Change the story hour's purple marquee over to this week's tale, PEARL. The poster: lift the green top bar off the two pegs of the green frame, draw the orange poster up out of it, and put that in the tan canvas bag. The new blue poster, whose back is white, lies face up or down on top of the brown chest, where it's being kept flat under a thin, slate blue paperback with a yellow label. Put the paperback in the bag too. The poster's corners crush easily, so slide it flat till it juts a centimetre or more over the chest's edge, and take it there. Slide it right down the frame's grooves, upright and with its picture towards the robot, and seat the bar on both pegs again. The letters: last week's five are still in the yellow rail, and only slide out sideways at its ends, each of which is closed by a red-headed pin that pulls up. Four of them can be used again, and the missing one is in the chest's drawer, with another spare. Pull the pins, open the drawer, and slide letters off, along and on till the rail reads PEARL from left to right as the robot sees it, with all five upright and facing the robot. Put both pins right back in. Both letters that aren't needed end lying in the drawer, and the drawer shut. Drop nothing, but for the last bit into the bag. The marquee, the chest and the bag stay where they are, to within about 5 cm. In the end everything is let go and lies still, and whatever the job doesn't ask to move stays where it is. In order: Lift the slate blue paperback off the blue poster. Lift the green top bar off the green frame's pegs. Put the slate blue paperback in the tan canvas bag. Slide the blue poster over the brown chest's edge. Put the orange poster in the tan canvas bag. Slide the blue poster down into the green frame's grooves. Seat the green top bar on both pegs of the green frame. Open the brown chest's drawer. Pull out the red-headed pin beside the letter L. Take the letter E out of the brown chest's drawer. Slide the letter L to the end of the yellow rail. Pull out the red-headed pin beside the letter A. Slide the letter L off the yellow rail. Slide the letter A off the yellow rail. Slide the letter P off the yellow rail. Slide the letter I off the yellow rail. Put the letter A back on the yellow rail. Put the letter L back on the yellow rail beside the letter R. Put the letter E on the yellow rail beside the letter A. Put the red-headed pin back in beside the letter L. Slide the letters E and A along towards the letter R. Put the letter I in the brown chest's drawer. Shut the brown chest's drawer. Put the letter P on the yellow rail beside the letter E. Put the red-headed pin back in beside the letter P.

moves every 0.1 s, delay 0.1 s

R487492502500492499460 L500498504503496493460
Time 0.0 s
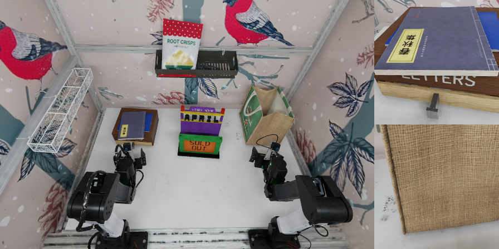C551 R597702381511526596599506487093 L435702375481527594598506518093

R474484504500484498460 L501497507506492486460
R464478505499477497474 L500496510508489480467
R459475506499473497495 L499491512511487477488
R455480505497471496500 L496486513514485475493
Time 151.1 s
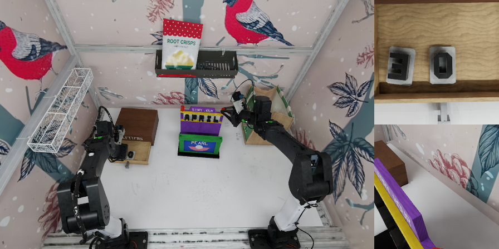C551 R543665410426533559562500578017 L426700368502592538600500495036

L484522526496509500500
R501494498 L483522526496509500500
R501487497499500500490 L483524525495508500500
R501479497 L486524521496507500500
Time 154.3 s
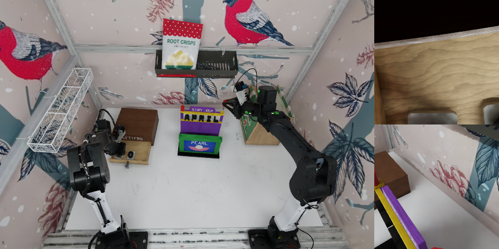C551 R544652410426533559562501578017 L416722382506596528599499483036

R523503481499499500490 L500500500500500501464
R522505481 L500500500500500501478
R525512478493501498490 L500500499500500500478
R524522477488503495490 L500500500500500500478
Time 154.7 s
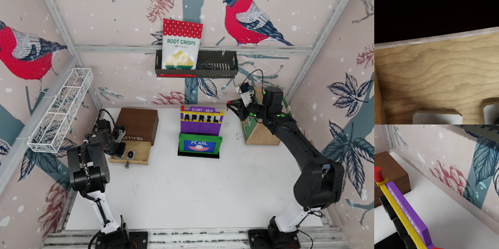C551 R548650406427532560563500578017 L416722382506596528599499483023

R519533475482505492490
R516538476479507490490
R514542480478508489490 L500485501501500501490
R513544483477508489490 L499470502502500501490
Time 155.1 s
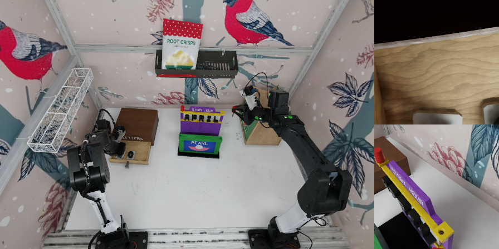C551 R553653400432544559567505574017 L416722382506596528599499483023

R512541485479508490490 L499459504503500501490
R511541484478508490490 L503447503504503502490
R512545482476509489490 L506439502505506502490
R514549480473510488490 L516454490503514501490
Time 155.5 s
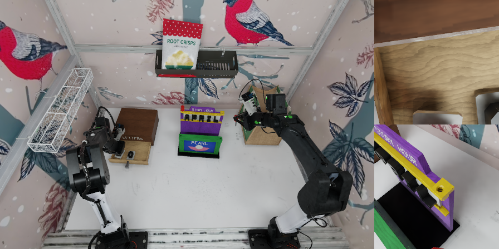C551 R557662395442560555574510567017 L416716382506596528598499483023

R515553480471511488490 L524472479500520500490
R515556479470512488490 L532487474498525499490
R516557477469513487490 L536494472498528499490
R516555475470513487490 L535494474500529499490
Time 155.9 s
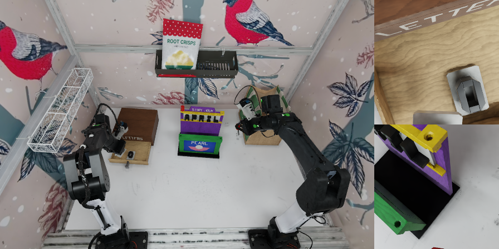C551 R560672390455577545581514557017 L422710377510596526594500466023

R516551475470512487490 L534490477502529499490
R516550474471512487490 L533488479503529499490
R516550474470513487490 L533488480503529499490
R516550471470513487490 L533490478503529498490
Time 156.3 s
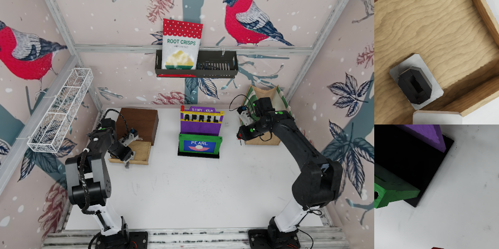C551 R564683384469590530588515545017 L431711370517596521581499442023

R516549471470513487490 L533491476502529498490
R517548470470512487490 L533490476502529498490
R516547470470512487490 L534490476502529498490
R516546469470512487490 L534490475502529498490
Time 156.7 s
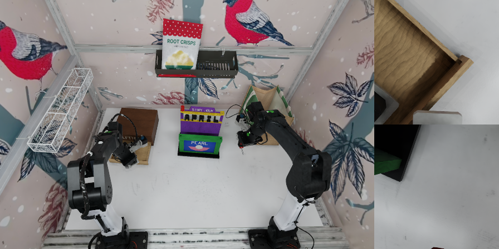C551 R567694379483598511594513531017 L440711364522596516562499421023

R516546467470512486490 L534491474501529498490
R516547465470512486490 L532491474501528498490
R516549464470512486490 L531492475501527497490
R514539469475509489490 L523492480500520497490
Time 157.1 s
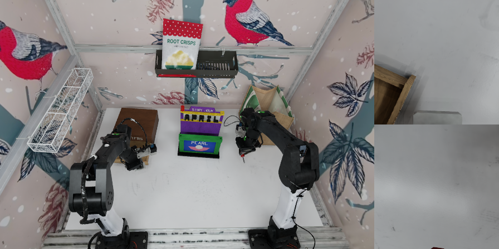C551 R571705374494599490598508519017 L450711358526596510537499407023

R512541471478507491490 L524491479500520497490
R510543473481506492490 L526491478500522497490
R509548475484504494490 L531492473500526497490
R508552478486503495490 L533492471499527497490
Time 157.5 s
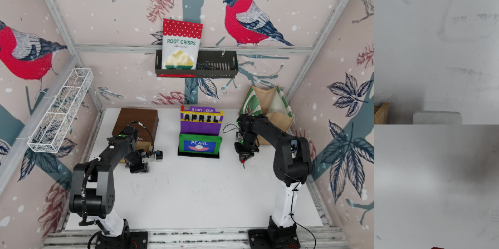C551 R573715370500598478599503512017 L457712353528596504516499401023

R506539482489502496490 L532492470499527498490
R505525486491501497490 L531493471499527498490
R505516486492501497490 L530497470498527498490
R505513484491501497490 L528502470498527498490
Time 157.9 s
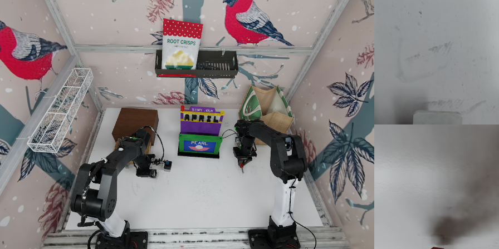C551 R573723370501597475599502510017 L467712347528596496488499401023

R506513483491501497490 L519501477497519498490
R506513482490501497490 L514507481497514498490
R505511483491501498490 L511511486498510498490
R504508485492501498490 L511516486497510499490
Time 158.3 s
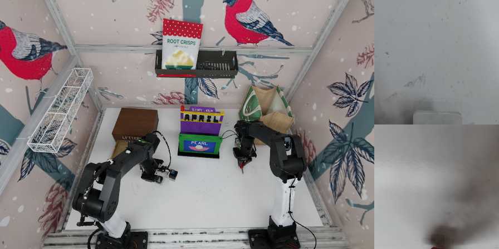C551 R573725369502596473599501510017 L473714341527596490468499405023

R503503489495501499490 L510511490498507498490
R503503492496500499490 L507509495499504498490
R502502495 L504507497
R501502497 L504508497
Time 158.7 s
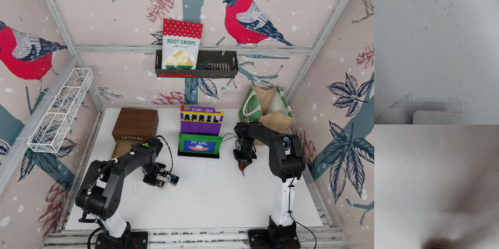C551 R574725366503595469600500509017 L475719339526596488462499407023

R501502498 L503508497
L503508497
L503507497
L503505496
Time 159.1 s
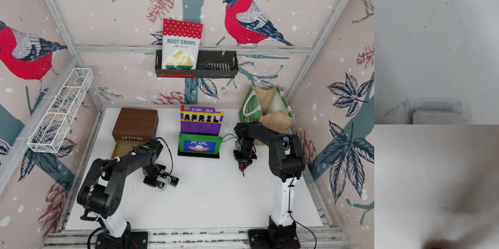C551 R574725366503595468600500509017 L475723339526596488462499408023

L503501496
R500501500 L503499496
L503496496
R500500501 L503495496
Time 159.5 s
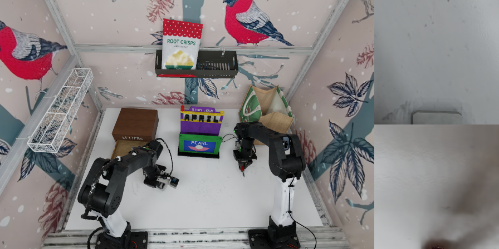C551 R574725366503595468600500509017 L475724339526596489462500408023

L503496495
L503496495
L503496495
L503496495
L503495495
L503496496
L503496497
L502496499
L502496501
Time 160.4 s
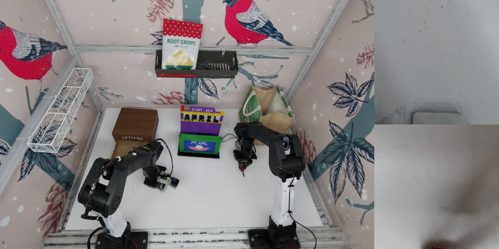C551 R574725366503595468600500509017 L475723338527595486462498408023

L501497502
L501499501
L500500501
hold
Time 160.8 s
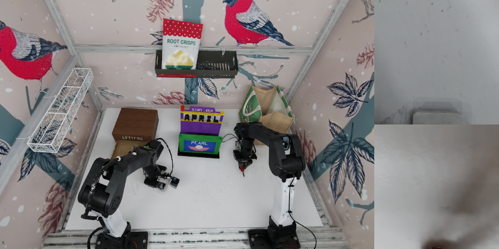C551 R574725366503595468600500509017 L476723338527595486461498408023

R500500501500501500516 L500500501501500500518
R500500501500501500516 L500500501501500500518
R500500501500500500515 L500500501501500500516
R500499502
R499499503
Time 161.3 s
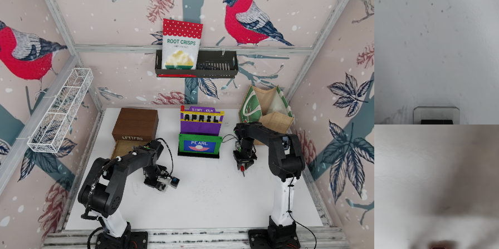C551 R574726365503594467600500509032 L476723338527595486461498408040

R499499503
R499499503
R500499503
R500499503
R500499503
R498487505503500500500 L500489502502500499500
R498475507505500501500 L501478504503500499500
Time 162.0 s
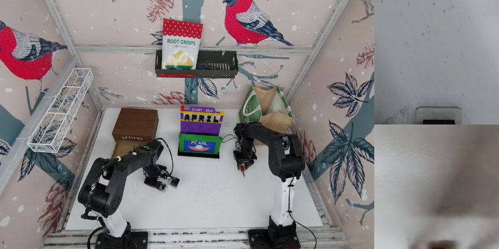C551 R574726365503594467600500509032 L476723339528595487461498408040

R498468506504500501500 L500472503
R498462504503501501500 L500471501
R497450501507501501500 L498464501498498499500
R497439499510501501500 L497456502496496497500
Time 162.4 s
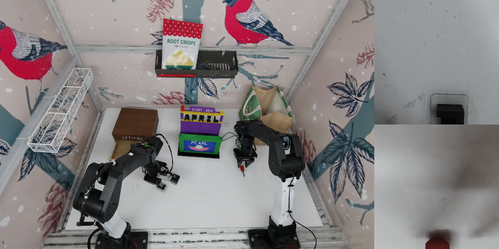C551 R574722367504595468600499510032 L476715341529595491461504408040

R494441497517501501492 L498455513495491492493
R491449498523502501492 L498461521495487487493
R489461497525502501495 L498467524494485484495
R488469501526503501500 L501471526493484482500
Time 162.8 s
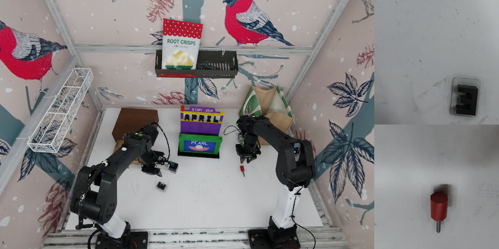C551 R573709365504598481600498509025 L476702348537593496469508405033

R491476508522503501500 L504480518493488486500
R491475512524503502500 L505480520494488485500
R490473513526503502500 L505478523495487484500
R491474510524502502500 L504480522496488486500
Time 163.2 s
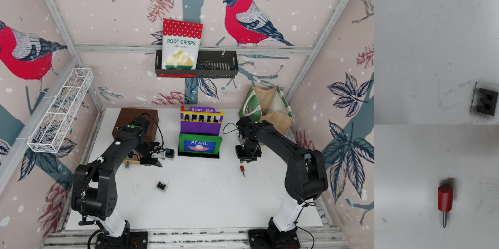C551 R571705364504600498600496508025 L476694355551586501482511402033

R489469512526502502500 L503477526497487485500
R489468514528503502500 L505475529497486483500
R492473511524503502500 L504480526497488485500
R491470512526503503500 L503478530497487484500
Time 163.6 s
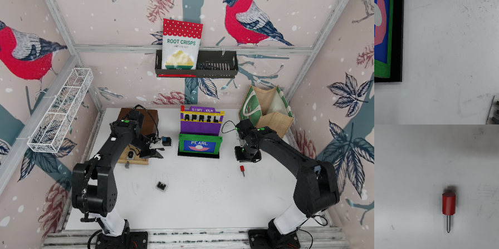C551 R569701364505599516600494507025 L476687363561579508496513401033

R491467514528503503500 L504475533498486483500
R491470512525503503500 L503478530498488485500
R490467513527503504500 L503475533499487484500
R489465515529503504500 L503473535499486482500
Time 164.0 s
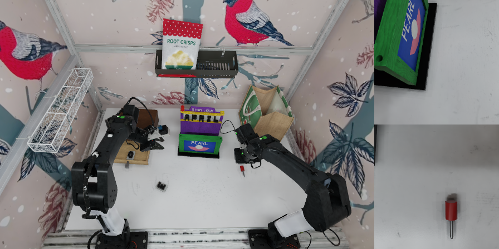C551 R567697364505594533600493506025 L476680370569570515509512401033

R491469513525503504500 L502478531499488485500
R489464515527503504500 L501475535499487484500
R489462517530504504500 L502472538500486482500
R490466514526503504500 L501477534500488485500
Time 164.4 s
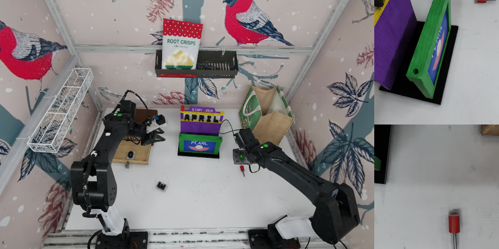C551 R565694365505587549600492504025 L477673378576561524523510403033

R489462515528503505500 L500476536499486483500
R487458518531504506500 L500475540499484482500
R483456518534504505500 L501471546500483480500
R481453520536503506500 L503470548501483480500
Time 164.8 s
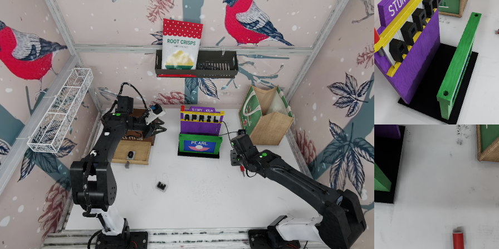C551 R561690366506576565599490503025 L478666386579550535537506407033

R487455519530504507500 L502480538500487485500
R486455522530504507500 L511492538499489487500
R482454524531504506500 L519501539499491489500
R483460520527502505500 L519505534500493492500
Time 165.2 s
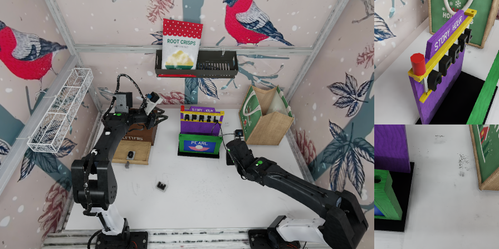C551 R556685370506560580600490500025 L479659396581538546549500413033

R479459524526502506500 L510506526500494495500
R477455528526503507500 L499501519502494497500
R477454526525502507500 L495499514502495499500
R473454529525502507500 L495502512502495500500
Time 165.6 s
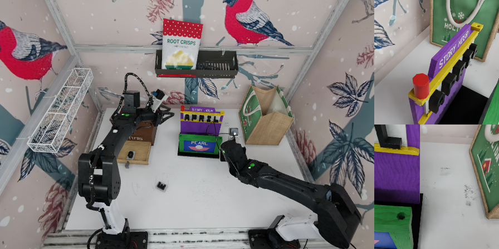C551 R550682376507546589599490498025 L485660401582534546550496414033

R470450533526502508500 L494503511502496500500
R472452531524501508500 L495503511502496500500
R474456534523501509500 L495504509501497500500
R478459536522501509500 L496505507
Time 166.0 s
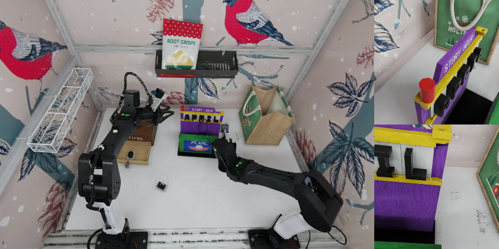C551 R542681384507533594599489496025 L484659402581532549552498415033

R482461533520501509500 L497506505
R488467530517500508500 L498503502
R496469526515500509500
R499471526513500509500
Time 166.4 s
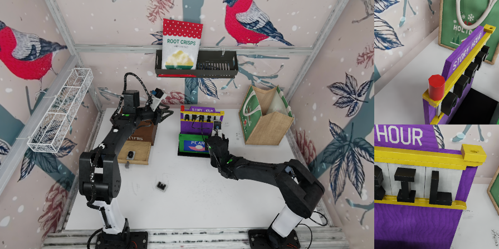C551 R536682392507525597599490496025 L483660404580533550554498416033

R497471519511499508500
R495472516510498508500
R494472514510498508500
R495474514510498508500
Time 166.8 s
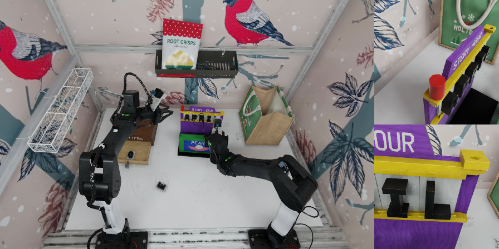C551 R537683397508523597599492494025 L483660404580533550554498416033

R496476514509498507500
R497475513509498507500
R496473513509498507500
R496472512509498507500
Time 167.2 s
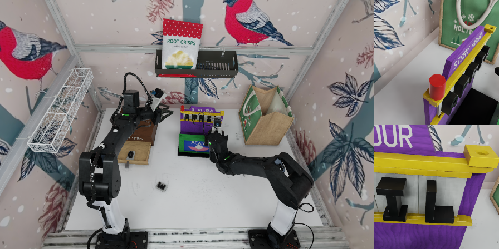C551 R537685400508522597599492494025 L483660404580533550554498416033

R496472510509498507500
R496472508508498506500 L500498499
R496472505508498506500 L500498499
R497472504508499506500 L500497499
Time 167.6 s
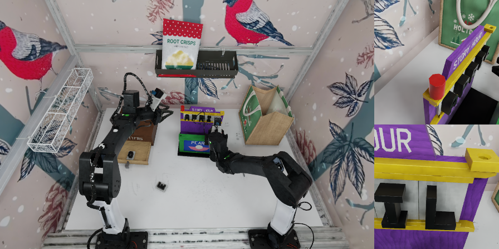C551 R537685401507522597600493494025 L483660404580533550554497416033

R497472504508499506500 L500496500
R497473504508499506500 L500496500
R497473504508499506500 L501495500
R497473504508499506500 L501495500
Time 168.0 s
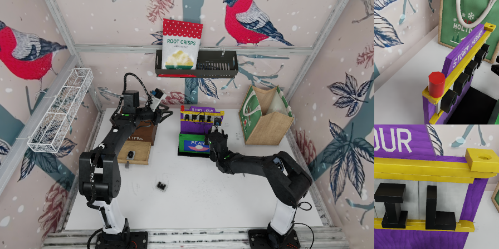C551 R537685401507521597600493494025 L483661404580534550554496416033

R497474504507499505500 L501495500
R497478503506499504500 L501495500
R499483502504499503500 L501495500
R500488500502499502500 L501495500
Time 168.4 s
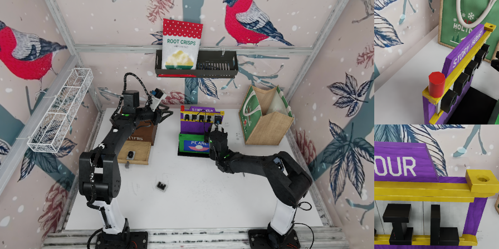C551 R536681402506517598600497494025 L483661404580534550554496416033

R501492499 L501496500
R501494499 L501498500
R501498500
R501502500
